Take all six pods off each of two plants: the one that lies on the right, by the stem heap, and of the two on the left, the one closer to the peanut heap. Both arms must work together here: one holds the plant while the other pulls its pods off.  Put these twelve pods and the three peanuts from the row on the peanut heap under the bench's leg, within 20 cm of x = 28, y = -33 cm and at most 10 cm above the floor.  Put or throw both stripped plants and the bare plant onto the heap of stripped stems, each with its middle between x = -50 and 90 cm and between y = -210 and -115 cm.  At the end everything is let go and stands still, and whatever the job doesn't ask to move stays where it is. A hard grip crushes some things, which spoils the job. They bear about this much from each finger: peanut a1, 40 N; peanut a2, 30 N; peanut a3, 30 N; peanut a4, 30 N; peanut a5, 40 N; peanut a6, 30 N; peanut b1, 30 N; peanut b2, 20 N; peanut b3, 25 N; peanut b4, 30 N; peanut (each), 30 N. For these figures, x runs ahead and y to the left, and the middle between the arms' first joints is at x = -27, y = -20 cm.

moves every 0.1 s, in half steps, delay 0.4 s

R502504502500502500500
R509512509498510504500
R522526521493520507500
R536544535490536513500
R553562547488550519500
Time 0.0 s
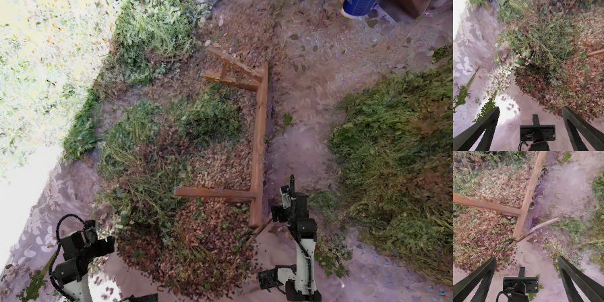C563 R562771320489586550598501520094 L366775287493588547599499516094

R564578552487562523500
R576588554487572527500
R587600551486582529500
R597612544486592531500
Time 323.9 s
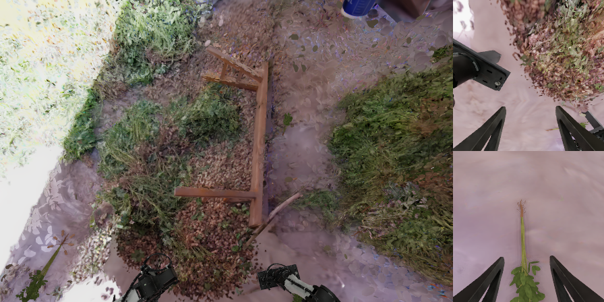C563 R584866190471570435409501542070 L424820242498600500571501571075

R500508500
R502512500
R504516498
R507510495
R509510491
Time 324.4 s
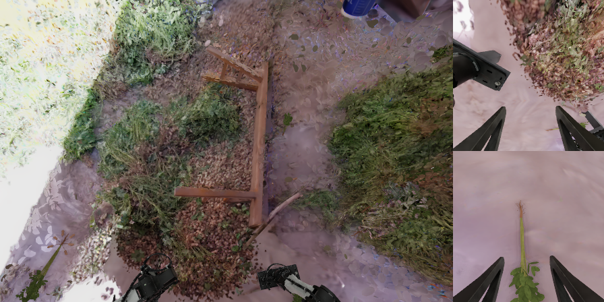C563 R583866190470570435409501542070 L424820242498600500571501571075

R511510489497496496500
R513514490498496496500
R513514490498494496500
R515514490498494498500
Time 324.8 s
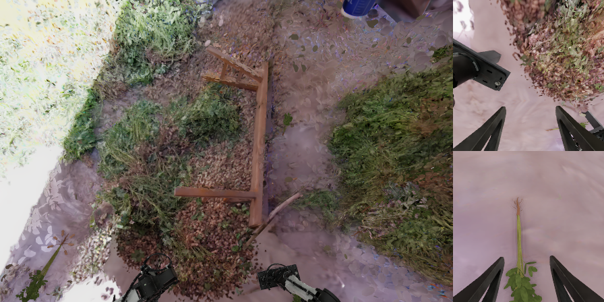C563 R582869191469571437410498543070 L424820242498600500571501571075

R515516490498494498500
R517516490498494498500
R520516486498492496500
R522510485498492496500
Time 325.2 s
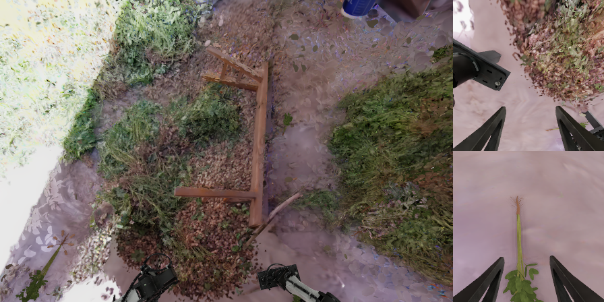C563 R582871190469570436410499543070 L424820242498600500571501571075

R522512483498492496500
R522514483498492496500
R522518485498492496500
R522518487498492496500
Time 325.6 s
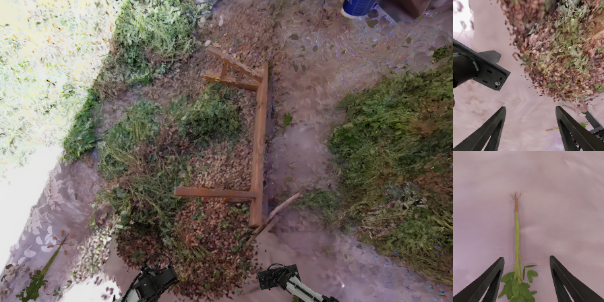C563 R582875191469570436409498542070 L424820242498600500571501571075

R524516485499492494500
R524516483499492494500
R524516483499492494500
R524516487501492494500
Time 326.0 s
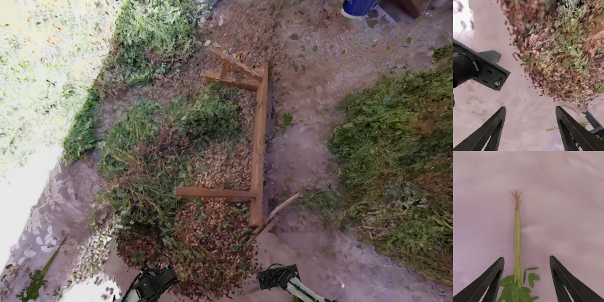C563 R582877190469570436409498541070 L424820242498600500571501571075

R524516487501492494500
R524518489501492494500
R524522489501492494500
R521522490501492494500
